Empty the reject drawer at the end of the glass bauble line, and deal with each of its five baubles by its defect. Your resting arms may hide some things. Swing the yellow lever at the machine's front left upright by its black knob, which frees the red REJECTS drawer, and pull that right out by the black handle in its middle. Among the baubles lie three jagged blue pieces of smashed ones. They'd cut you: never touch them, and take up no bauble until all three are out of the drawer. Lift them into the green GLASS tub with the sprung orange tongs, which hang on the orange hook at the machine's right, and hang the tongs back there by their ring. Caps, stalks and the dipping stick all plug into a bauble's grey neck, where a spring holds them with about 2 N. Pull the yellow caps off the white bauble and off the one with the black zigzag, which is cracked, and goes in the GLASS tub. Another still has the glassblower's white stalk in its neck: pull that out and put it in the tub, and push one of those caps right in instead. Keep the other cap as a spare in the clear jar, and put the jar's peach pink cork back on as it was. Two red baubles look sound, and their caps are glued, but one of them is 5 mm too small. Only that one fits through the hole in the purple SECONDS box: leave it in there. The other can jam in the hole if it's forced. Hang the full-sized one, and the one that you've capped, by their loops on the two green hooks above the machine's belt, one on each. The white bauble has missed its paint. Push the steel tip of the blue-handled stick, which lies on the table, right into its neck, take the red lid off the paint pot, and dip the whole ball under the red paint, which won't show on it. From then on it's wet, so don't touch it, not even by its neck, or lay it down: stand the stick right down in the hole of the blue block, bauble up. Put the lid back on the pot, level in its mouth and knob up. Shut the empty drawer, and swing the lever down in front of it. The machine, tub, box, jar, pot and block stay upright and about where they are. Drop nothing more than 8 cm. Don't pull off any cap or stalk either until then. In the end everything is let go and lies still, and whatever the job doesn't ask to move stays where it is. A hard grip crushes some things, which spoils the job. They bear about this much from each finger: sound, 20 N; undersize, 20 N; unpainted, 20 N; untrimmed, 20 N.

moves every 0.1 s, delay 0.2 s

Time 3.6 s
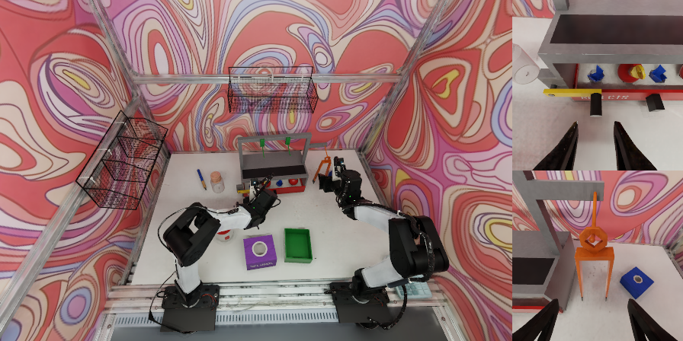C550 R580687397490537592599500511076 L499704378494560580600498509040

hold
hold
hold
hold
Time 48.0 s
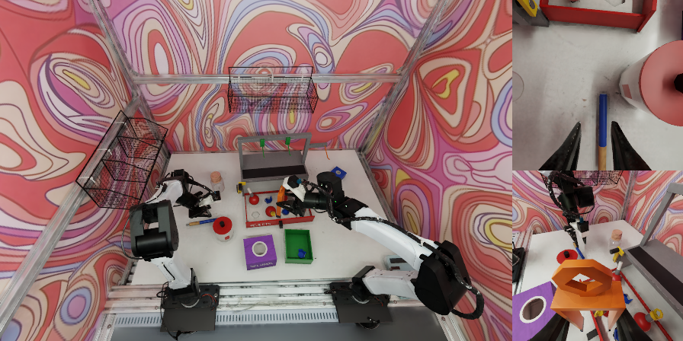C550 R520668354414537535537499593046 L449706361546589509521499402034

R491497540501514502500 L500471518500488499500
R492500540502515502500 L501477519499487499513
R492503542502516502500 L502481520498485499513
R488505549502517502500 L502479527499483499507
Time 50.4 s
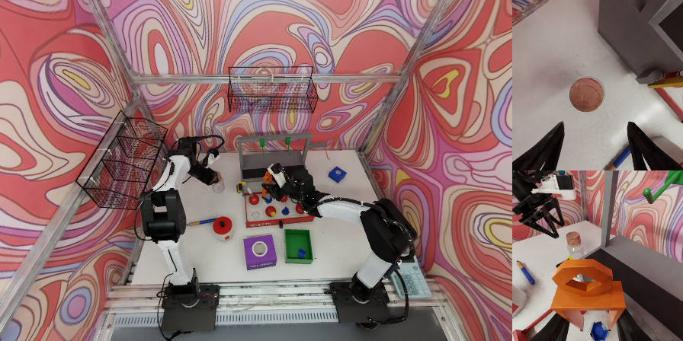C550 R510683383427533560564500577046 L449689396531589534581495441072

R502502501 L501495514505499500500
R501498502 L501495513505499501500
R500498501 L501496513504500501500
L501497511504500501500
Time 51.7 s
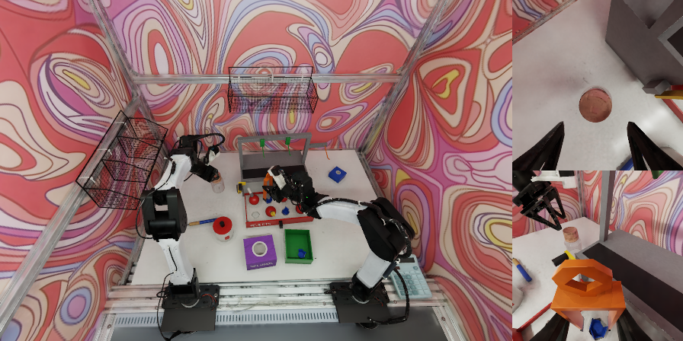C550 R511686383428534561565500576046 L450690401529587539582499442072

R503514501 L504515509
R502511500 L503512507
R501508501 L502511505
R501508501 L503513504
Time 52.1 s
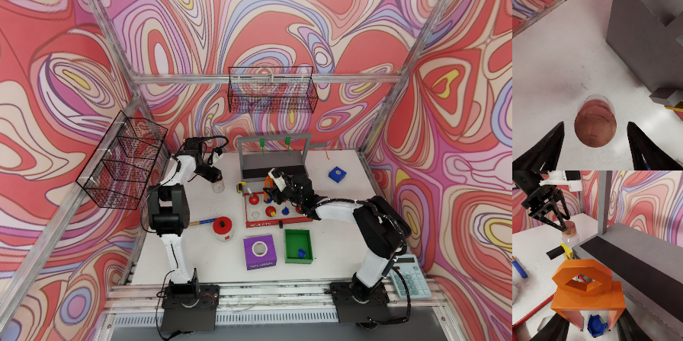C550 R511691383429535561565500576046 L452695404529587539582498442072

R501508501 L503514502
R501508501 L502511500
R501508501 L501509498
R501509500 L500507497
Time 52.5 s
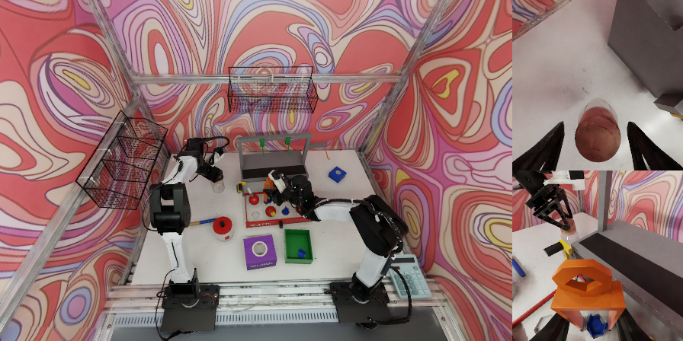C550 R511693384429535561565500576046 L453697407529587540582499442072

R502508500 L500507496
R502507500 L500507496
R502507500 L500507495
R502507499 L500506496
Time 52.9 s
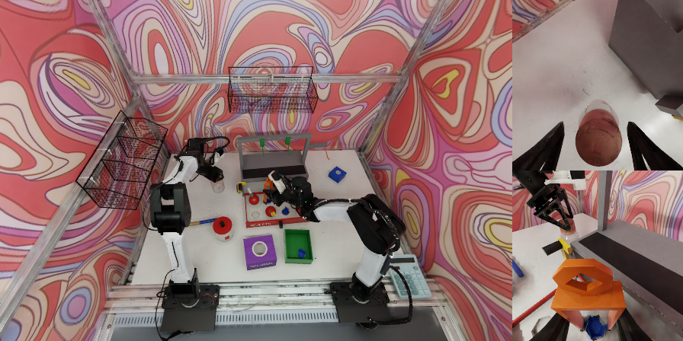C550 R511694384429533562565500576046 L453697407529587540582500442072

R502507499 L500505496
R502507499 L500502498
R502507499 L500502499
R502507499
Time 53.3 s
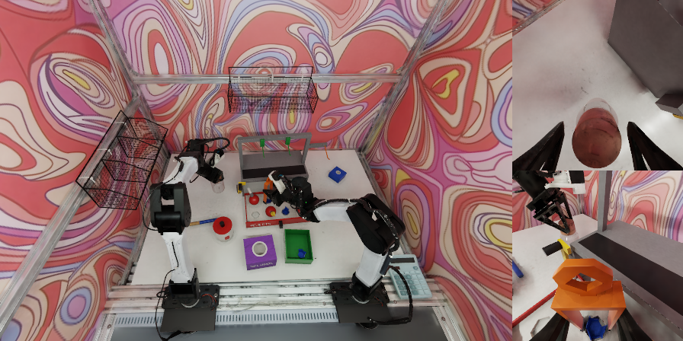C550 R511694384428532562565500576046 L453699406529587539582499442072

R502506499
R501506499
R501506499
R501506499
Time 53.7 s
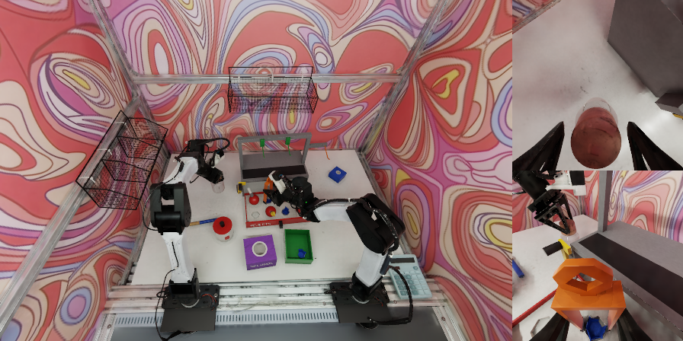C550 R511694384428532561565500576046 L453699406529587539582498442072

R502506499
R502506499
R502506499
R502506499
R501506499
R501504499
R500502499
R500502499
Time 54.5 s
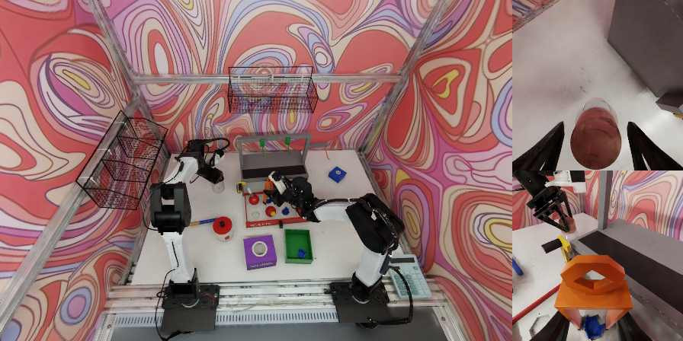C550 R512695384428533561565499576046 L453699406529587539582498442072

R500502499
R500502499
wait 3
R500502499
hold
hold
R500501499499500500482 L500499500500500500495
R500501499499500500482 L500499500500500500495
R500501500499501500486 L500499500500500500495
R500501500499501500487 L500499500500500500495
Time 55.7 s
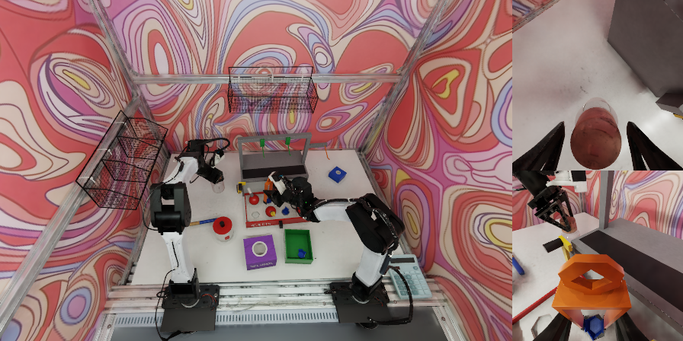C550 R511695384428533561564500577042 L453699406529587539582498442068

R500501500500501500487 L500499500500500500495
L500499500500500500495
L500499500500500500495
L500499500500500500495
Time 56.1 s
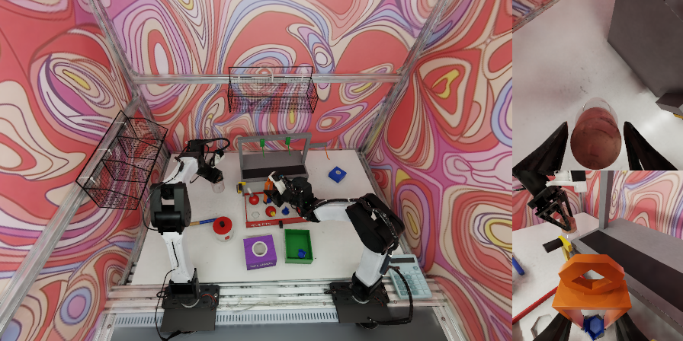C550 R511695384428533561564500577042 L453699406529587539582498442062

L500499500500500500495
L500499500500500500495
L500499500500500500495
L500499500500500500495
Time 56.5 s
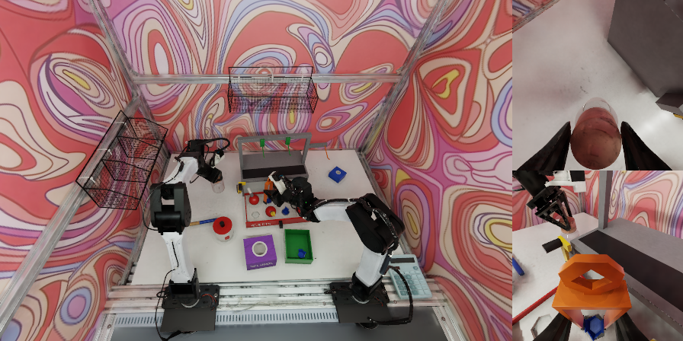C550 R511695384428533561565501576042 L453699406529587539582498442056

L500499500500500500495
L500499500500500500495
L500499501500500500495
L500499501500500500495
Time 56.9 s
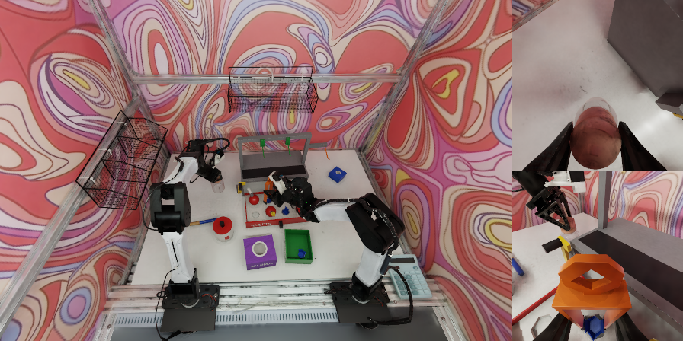C550 R512695384428533561565501576042 L453699406529588538582498442051

L500499501500500500509
hold
hold
hold
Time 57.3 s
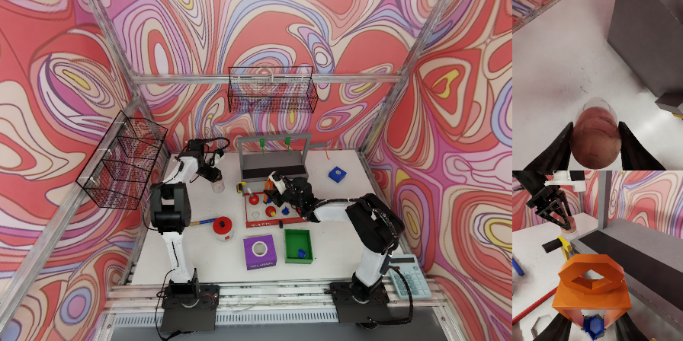C550 R512695384428533561565501576042 L453699406529588539582498442051

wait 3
R500491500
R500482500
R500468500
R499454500
R498443500 L500492500
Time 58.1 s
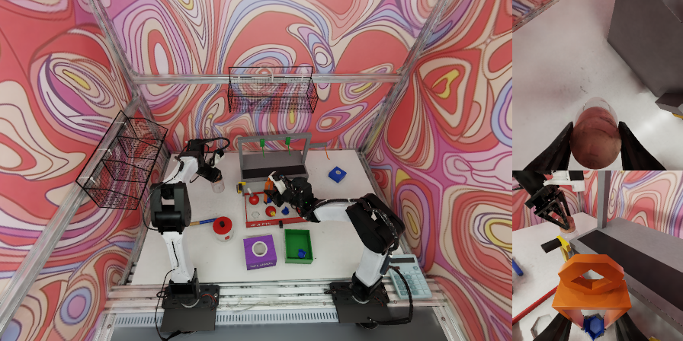C550 R512695384429534561566501576042 L453699406529588538582498442051

R498432501504499503490 L500485500
R502431492506498505490 L500479500
R504428483508497508490 L500477498
R504431480510496510490 L500475491
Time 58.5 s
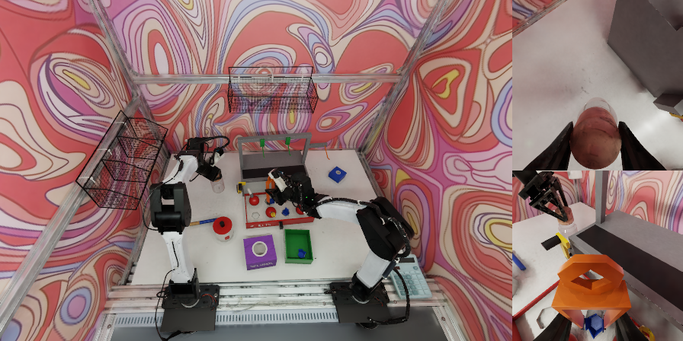C550 R515692382434546559567501574042 L453695407529587539582499442051

R504440478511496511490 L499472485
R499451486510496511490 L498483471
R494456493510496511490 L496491461
R491453500511496511490 L495497452
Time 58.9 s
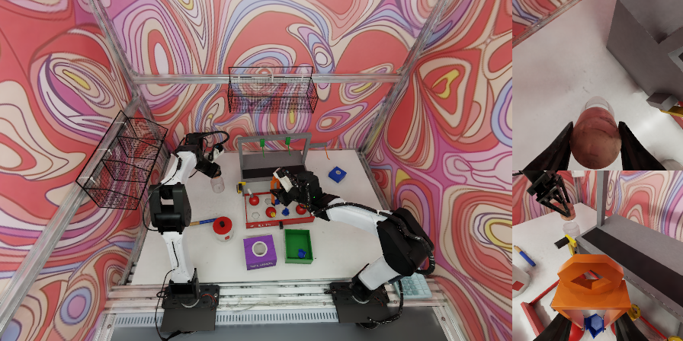C550 R519686375435546560568501574042 L453691405529588537582497442051

R489450502512496512490 L495495469504500500500
R489449502512496512490 L496501477506500500500
R489448502512496512490 L495510480507500500500
R489451503511496512490 L494519470505500500500
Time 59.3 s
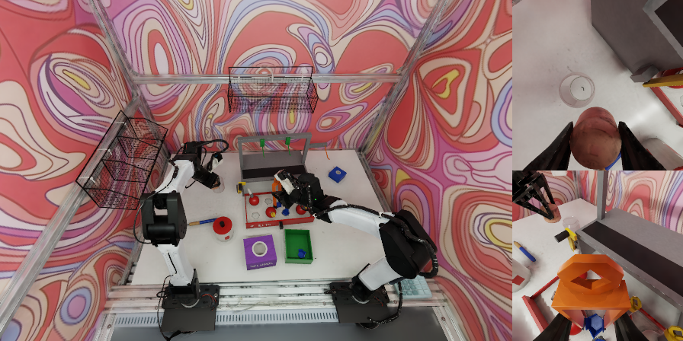C550 R520687375435547559568501573042 L453693392529589534582495443051

R489457503510496511490 L493511479506500500500
R490469504508497508490 L493510486508500500500
R494480504505498506490 L493513489509501500500
R497490502502499503490 L494519485507501500500
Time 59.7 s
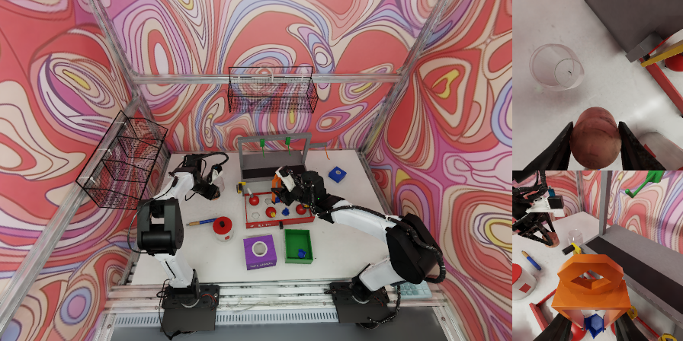C550 R518677375430537561566499575041 L452701382529590533582494443051

R499495501 L495517487507501500500
L496511495508501500500
L496507500508501500500
R501502500 L496504503508501500500
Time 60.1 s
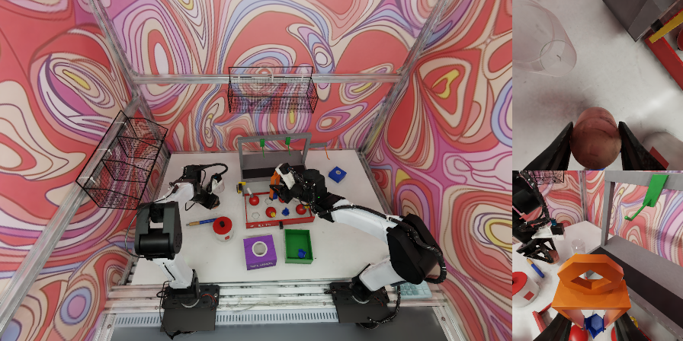C550 R517674376428534561565500576041 L452711376529590533582494443051

R501502500 L496504502507501500500
R501502500 L496504499505501499500
R501502500 L497505499504501499500
R500502500 L497506499504501499500
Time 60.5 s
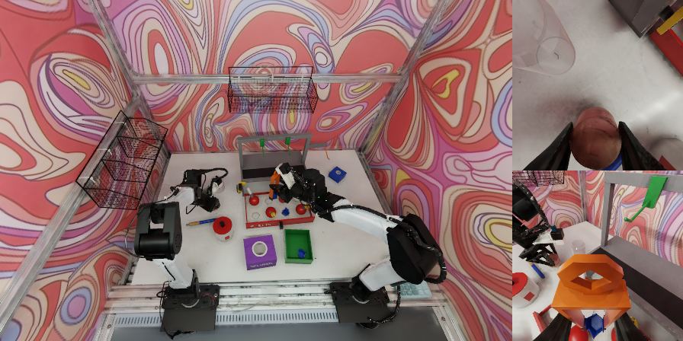C550 R517674376428534561565500576041 L451713376529589536582496443051

R501502500 L498508499503502499500
R501502500 L498510498
R501502500 L498508497
L499507496
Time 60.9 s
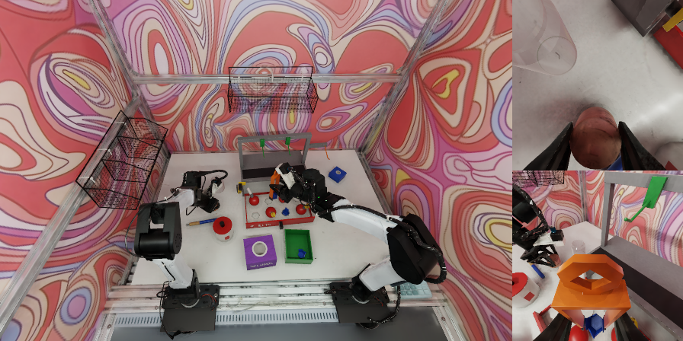C550 R517674375428534561565500576041 L451715377528588538582498443051

L499504496
L499503496
L499504496
L499504495
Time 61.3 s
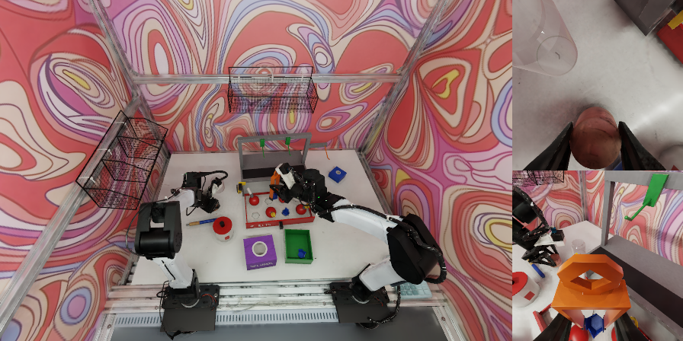C550 R517674375428534561565500576041 L451716377528588538582498443051

L500503496
L500500498
hold
hold
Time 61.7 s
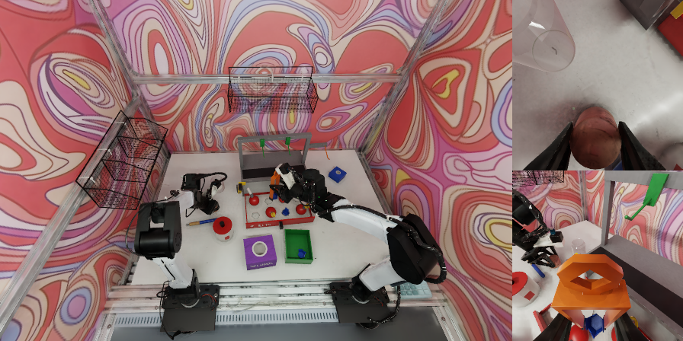C550 R517675375428534561565500576041 L450717376529588538582498442051

hold
hold
hold
R503495489500496500490 L500499500500499500523
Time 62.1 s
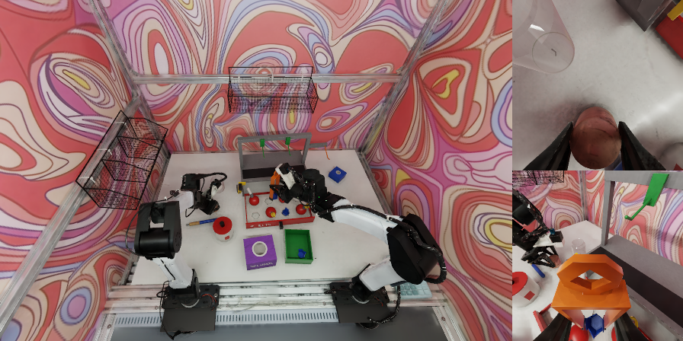C550 R517675375428534561565500576041 L451717376530587538581497442051

R506489477501492500490 L500499500500499501523
R510487464501487500490 L500499500500499500513
R512493454501483499490
R512506450499481496490
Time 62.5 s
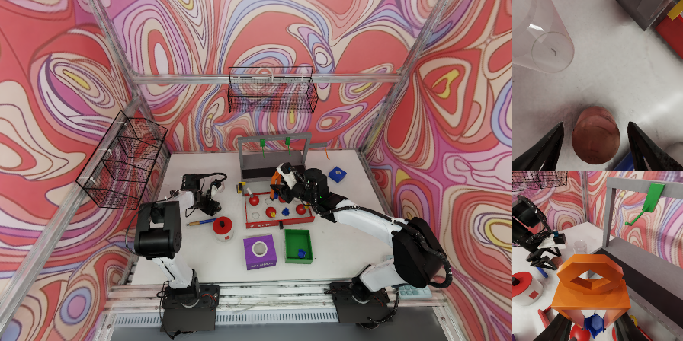C550 R518668371426531559562499578041 L451717376530587538581497442073

R507516460497484495490
R506520459497483495490 L498492497
R508523457497482495490 L495485494
R511523450497480495490 L493479491
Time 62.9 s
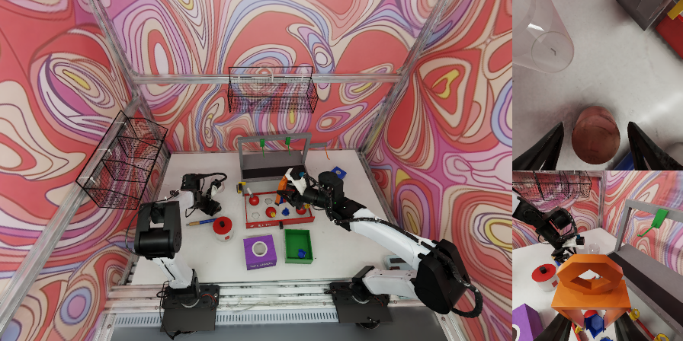C550 R522664360418529550551497586041 L451717376530587538581498442073

R508519459498483496490 L494484491
R507519458498482497490 L494486490
R508524455497481496490 L495486490
R511527449497479496490 L494482489
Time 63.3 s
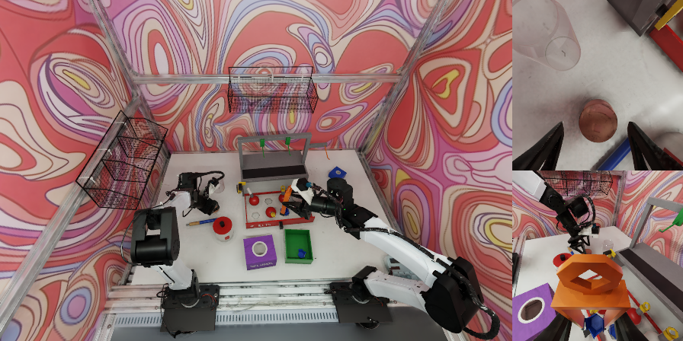C550 R526665349413530538538495592041 L449711374529587540582498443073

R508523457497482497490 L496482493
R507526457497482497490 L498486497
R508532456496482497490 L500491500
R511537451496481496490 L500494501
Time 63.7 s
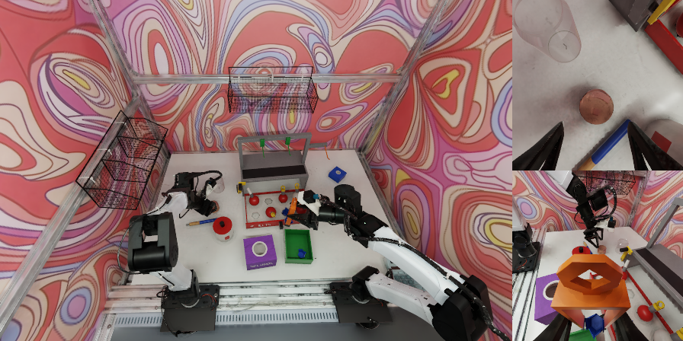C550 R529668337408531526525493597041 L447708371529587539583498444073

R509530460496484497490 L500494502
R506535465497485498490 L500494503
R506543468496486498490 L500494504
R505542473496488498490 L500494504
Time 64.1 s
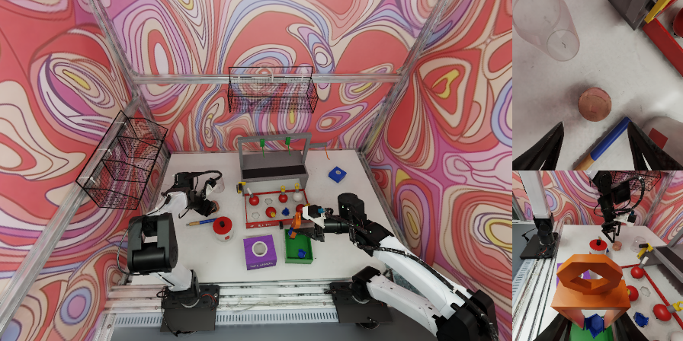C550 R532673328407533515513492599041 L447708370529588538582497444073

R503536481497491500490 L500496502
R501532487499493501490
R500537490498494501490
R500538492498495501490
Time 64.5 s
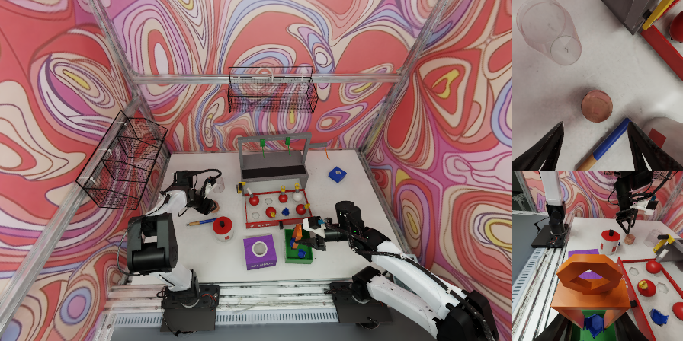C550 R534685322407535508506493600041 L447706371530587539582498442073

R499534493499496501490
R499531494500496502490
R499520494501496502490
R499512494501496502490
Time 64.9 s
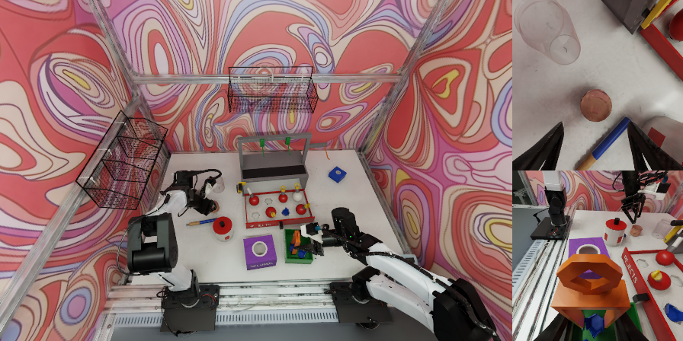C550 R534695321407536506505495600041 L447706371530587538582497442073

R500506493500496502490
R501508492498496501490
R501510491497496500514
R501511490497496500500
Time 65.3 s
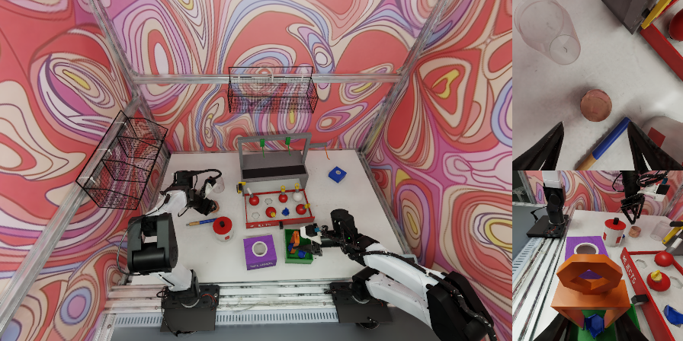C550 R533696322406534507505492600041 L447706371530587538582497442073

R501509491497497500500
R501506493498498500490
R500503496498499500490
R500502498499500500494
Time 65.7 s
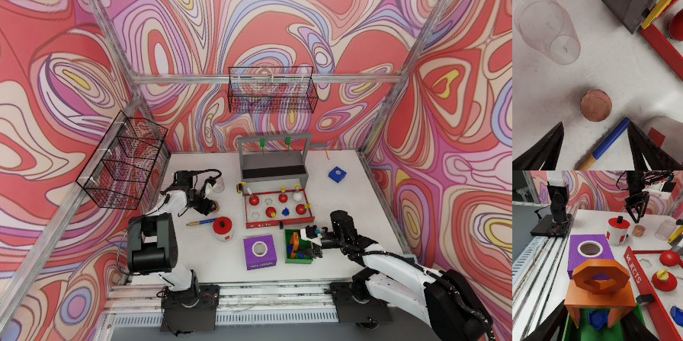C550 R533698320406534504502494600052 L447706371530587538582497442073

hold
hold
hold
R501502500
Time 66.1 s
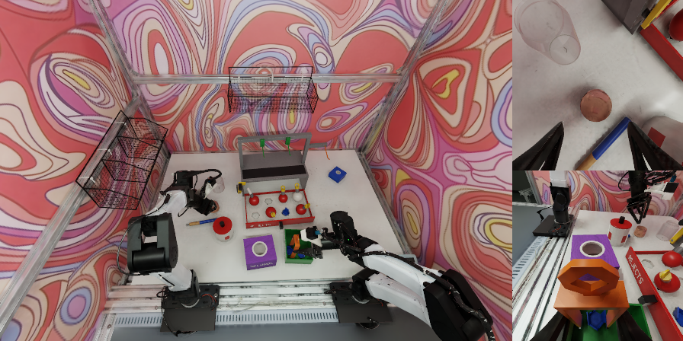C550 R533698320406534503501494600046 L447706371530587538582497442073

R501502501
R501493500
R501483500
R500469500
R499456504
R499461505
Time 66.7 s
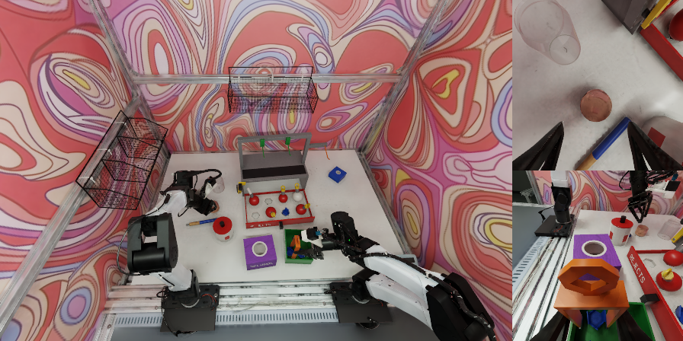C550 R534696319406534503501495600046 L447706371530587538582497442073

R492472503
R487482501497501498500
R483482502
R483480506
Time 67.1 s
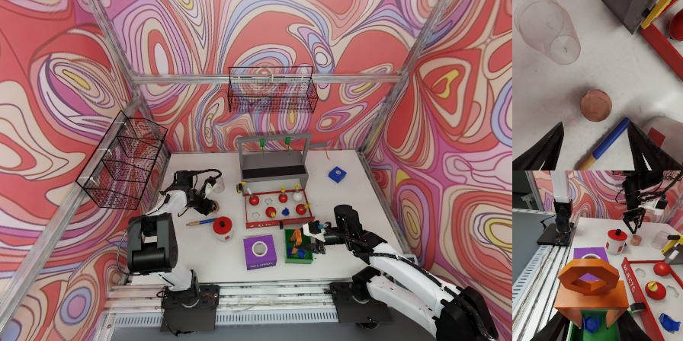C550 R532687319406534502500495600046 L447706371530587538582497442073

R486480509501503500500
R487481510502503501500
R488482510503503501500
R488482509504503502500
